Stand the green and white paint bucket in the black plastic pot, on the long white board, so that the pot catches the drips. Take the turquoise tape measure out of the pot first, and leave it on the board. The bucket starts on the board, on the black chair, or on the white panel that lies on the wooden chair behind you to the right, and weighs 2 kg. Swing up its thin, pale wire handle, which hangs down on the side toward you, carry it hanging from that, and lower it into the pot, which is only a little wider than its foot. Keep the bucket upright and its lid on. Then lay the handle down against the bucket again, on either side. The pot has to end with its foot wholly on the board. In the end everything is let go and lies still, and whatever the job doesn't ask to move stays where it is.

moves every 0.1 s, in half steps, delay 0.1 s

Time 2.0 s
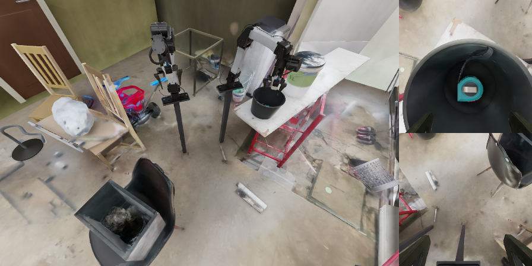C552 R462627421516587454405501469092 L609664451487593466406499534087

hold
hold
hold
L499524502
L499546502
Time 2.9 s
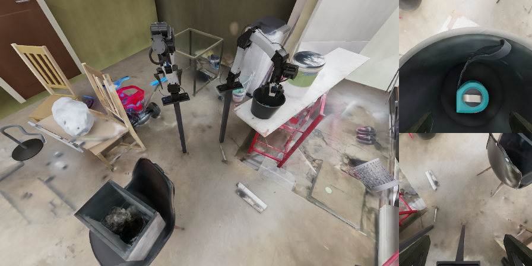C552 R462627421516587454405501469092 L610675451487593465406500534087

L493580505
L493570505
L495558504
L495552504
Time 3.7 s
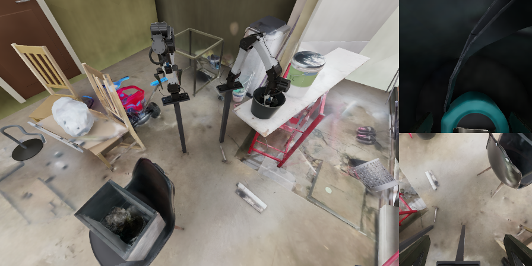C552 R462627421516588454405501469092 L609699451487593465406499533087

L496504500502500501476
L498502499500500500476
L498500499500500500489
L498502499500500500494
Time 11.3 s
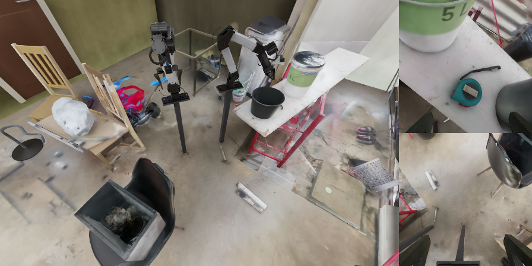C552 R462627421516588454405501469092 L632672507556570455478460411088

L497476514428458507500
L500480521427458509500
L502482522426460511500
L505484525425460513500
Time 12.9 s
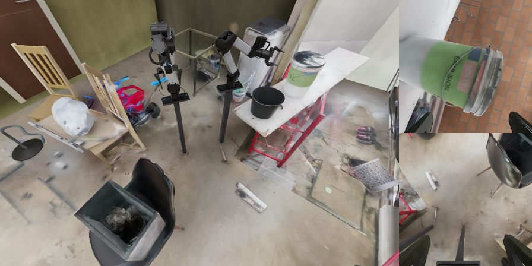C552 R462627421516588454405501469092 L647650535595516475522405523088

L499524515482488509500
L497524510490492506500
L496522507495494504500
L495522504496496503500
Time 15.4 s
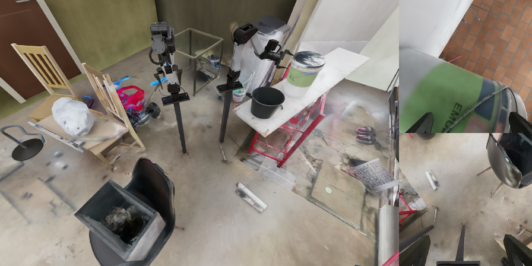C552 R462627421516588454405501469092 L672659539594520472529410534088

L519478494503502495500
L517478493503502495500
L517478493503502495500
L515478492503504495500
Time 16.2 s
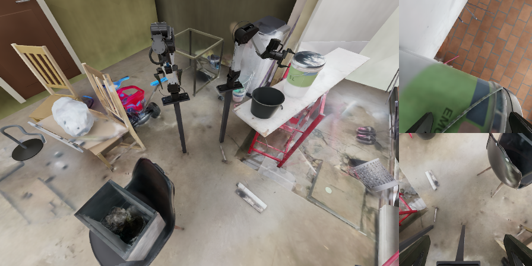C552 R462627421516588454405501469092 L674657539595518473526409533088

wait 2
L498492495498500495500
L497484492497500489500
L492476494493500483500
L483480498489500483500
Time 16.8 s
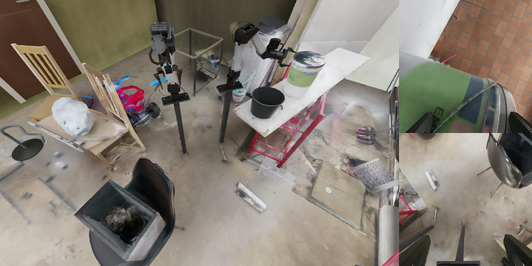C552 R462627421516588454405501469092 L675654539595513472522408531088

L478472500488500480500
L476464499486502479500
L471466496485504481500
L470466493485506481500
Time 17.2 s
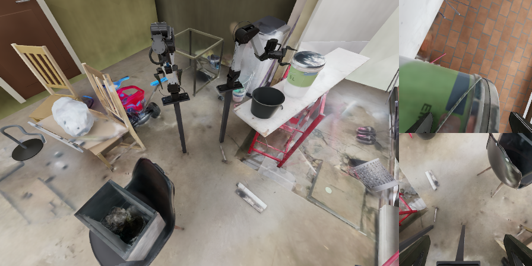C552 R462627421516588454405501469092 L673648540597499474508406534088

L466480482491512486500
L463494476497518492500
L460504465508526493500
L455504456517532493500
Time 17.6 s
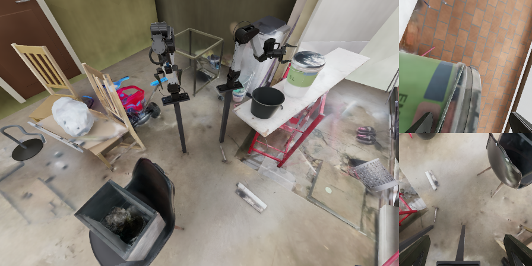C552 R462627421516588454405501469092 L671642537594488469499406535088

L455510449524534492500
L455510440530538491500
L452506436533540485500
L449504437533540484500
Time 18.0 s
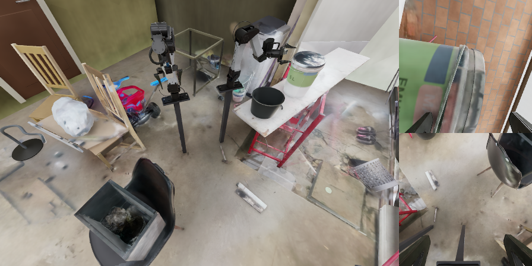C552 R462627421516588454405501469092 L667642532588487455499403525088

L448506436533540484500
L446510435532542483500
L450506444530536482500
L455510452525530486500
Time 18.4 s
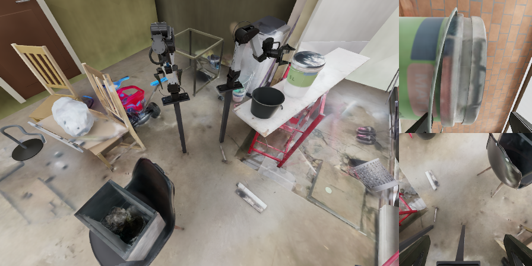C552 R462627421516588454405501469092 L662641525578488438494401511088

L466510466516520491495
L475508478510514494495
L480506487506508497460
L482506491505506498460
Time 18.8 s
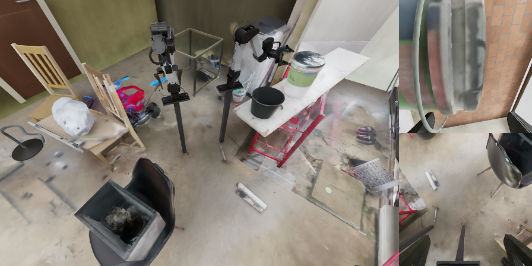C552 R462627421516588454405501469092 L659642521571489431490401505084

L484504492504504497460
L485484494506502489462
L488476496507502488473
L494490499502500496492
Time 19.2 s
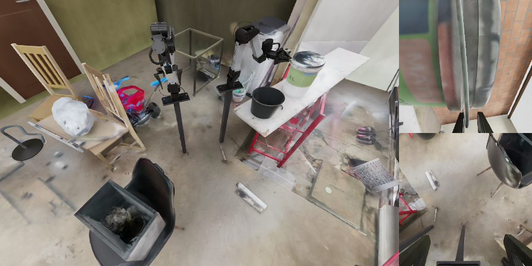C552 R462627421516588454405501469092 L657643520569490429490401504013

hold
L499504502
L499504502
L505492503501500498500
L509480505503500495500
L515466506504500493500
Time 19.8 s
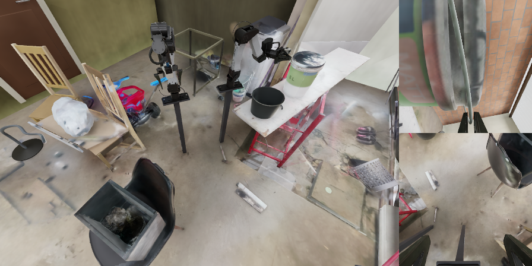C552 R462627421516588454405501469092 L657642519569490428488401503009

L520458508503498490500
L524456510501498494500
L530458516500498500500
L537454515498492504500
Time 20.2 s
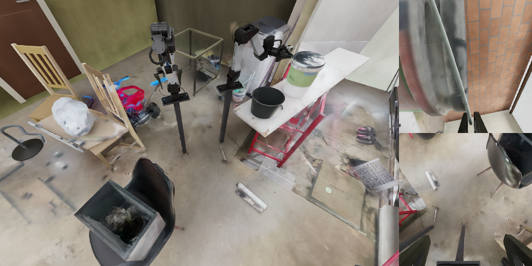C552 R462627421516588454405501469092 L659638519567490426488401502009

L541448513498486504500
L539444503500476500500
L540446489503472499500
L533458481504470502500
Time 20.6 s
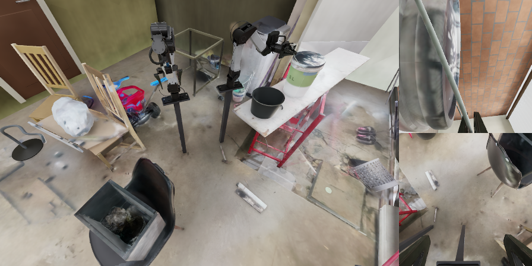C552 R462627421516588454405501469092 L663633519569495428496400504009

L533460481505470503500
L530460486505470503500
L529460488506470501500
L523470499505476498500
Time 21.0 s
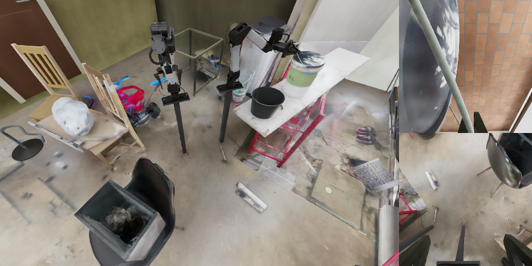C552 R462627421516588454405501469092 L666630514576501436503400503009

L520478506505484496500
L515486510502488496500
L511490508501492498500
L509490505
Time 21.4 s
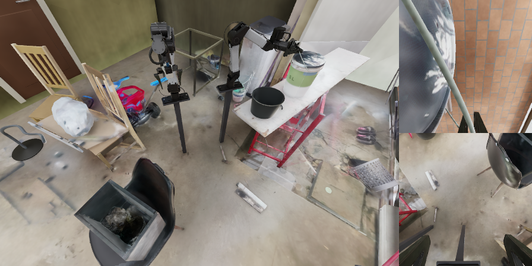C552 R462627421516588454405501469092 L667627513580501441502400501009

L508490502
L506492501
L504494502
hold
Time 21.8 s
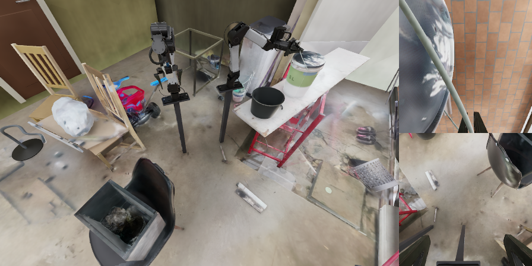C552 R462627421516588454405501469092 L668627514582501442502400501009

hold
hold
hold
hold
L500500500500502500491
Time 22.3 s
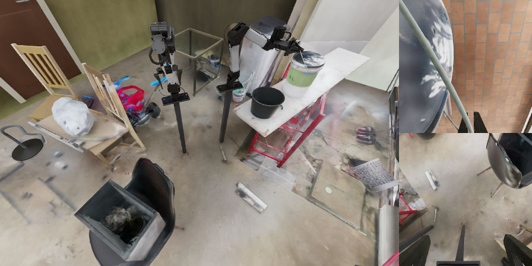C552 R462627421516588454405501469092 L668626514582501443502400501009

L500500500500502500491
hold
hold
hold
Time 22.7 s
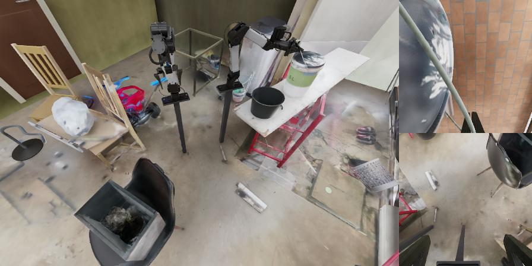C552 R462627421516588454405501469092 L668626514582501443500400499004

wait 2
L514490496495500502508
L525480491
L538472488
L543470487
L549472485
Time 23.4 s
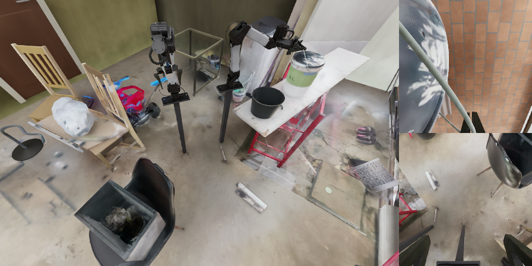C552 R462627421516588454405501469092 L672623513581501442502400501005

L550476486
L553480485
L556482484
L553480485
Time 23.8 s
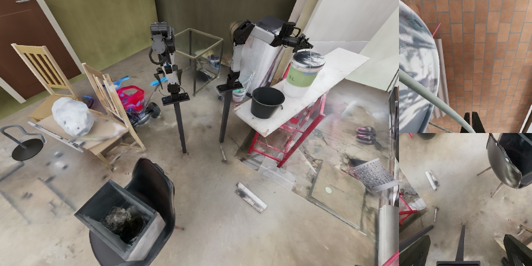C552 R462627421516588454405501469092 L680619511581501441502400501005

L548476487
L531462492502496496490
L519446494503496495494
L509422496502496492495
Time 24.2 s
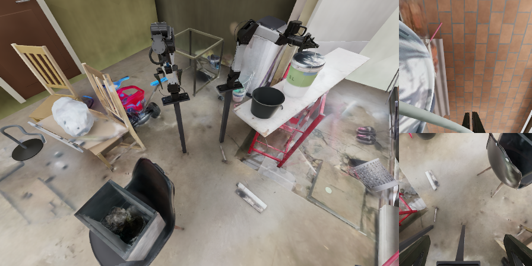C552 R462627421516588454405501469092 L686618509581504441506400501005

L504398497500496487495
L499358497499496481495
L492316498498498474495
L483272493496500464495
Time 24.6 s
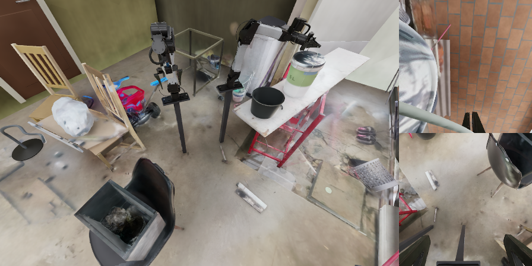C552 R462627421516588454405501469092 L690619510581514444518402501005

L471230487497504453495
L456198481496506444495
L439172475496510435495
L425172472500512428496
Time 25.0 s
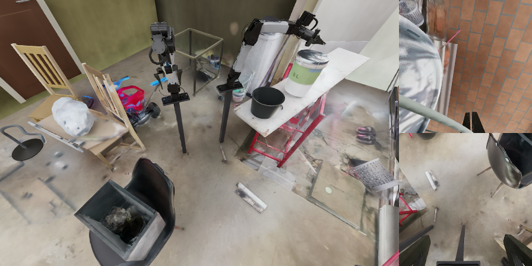C552 R462627421516588454405501469092 L697615513581524447531405505005

L416182471502512424496
L408220472505512426496
L408260472504512432496
L410290473505512439496
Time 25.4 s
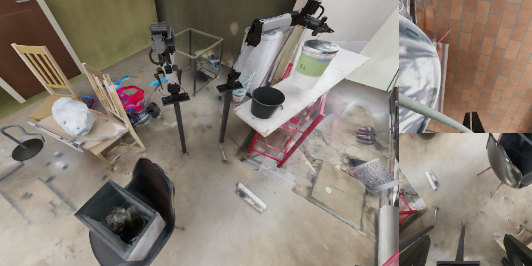C552 R462627421516588454405501469092 L699599513583517447524403506005

L413300472503512443496
L410296473504512441496
L407288471505512439496
L406286473505512439496
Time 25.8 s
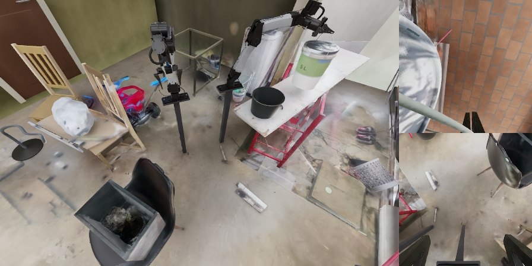C552 R462627421516588454405501469092 L700600513583518447525403506005

L408296474504512441496
L414322479505508448496
L422360488504502462496
L434396497505496473496
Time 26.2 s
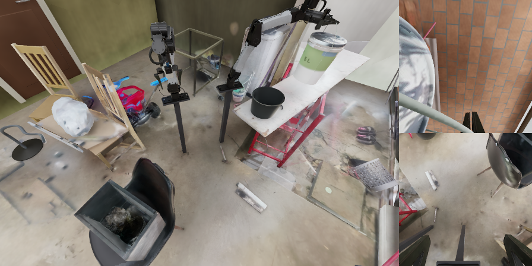C552 R462627421516588454405501469092 L696585509581505441510401506005

L451422503504492480496
L467446507504492484496
L484470509504492488496
L501490512503492495496
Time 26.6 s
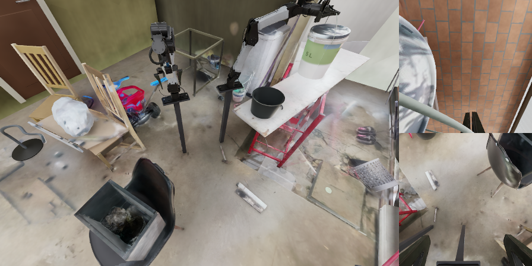C552 R462627421516588454405501469092 L688574508580498440501400505005

L511506513503492499496
L519516512502492501496
L520518513501492503496
L519518512501494503496
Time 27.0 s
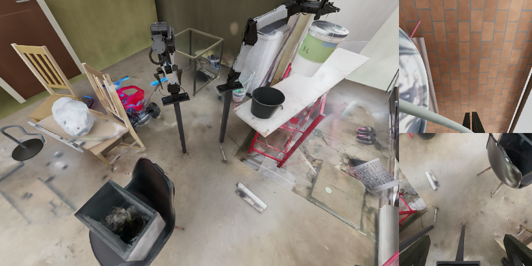C552 R462627421516588454405501469092 L686571508580496440499400505005

L518518509503494504496
L515518506
L512516502
L512516499
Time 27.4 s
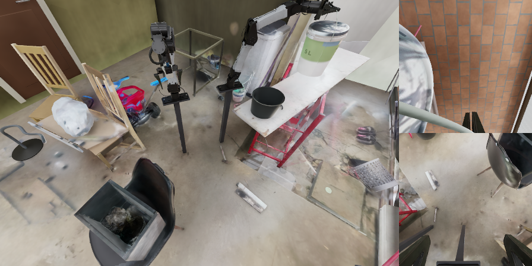C552 R462627421516588454405501469092 L687571509582496443498400504005

L509516496500504504496
L507514495497506505496
L507512495498506504496
L509512496
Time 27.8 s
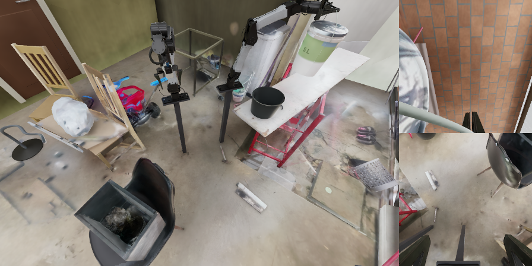C552 R462627421516588454405501469092 L688572509583497444498400503005

L508512497
L509510500
L511510501
L511510501
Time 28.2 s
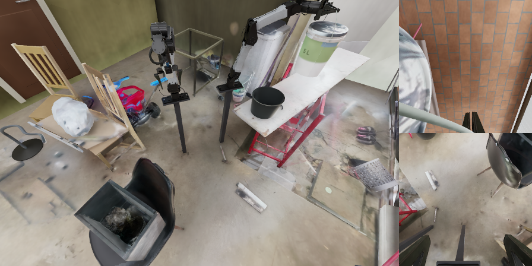C552 R462627421516588454405501469092 L687572508581497442499400504005

L510508503
L504504502
hold
L496494500
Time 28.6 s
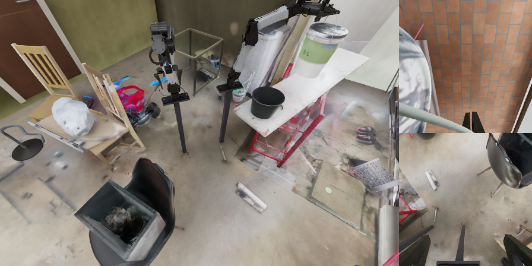C552 R462627421516588454405501469092 L689574508581498442500400504005

L496494500
L496494500
L496494500
L496494500
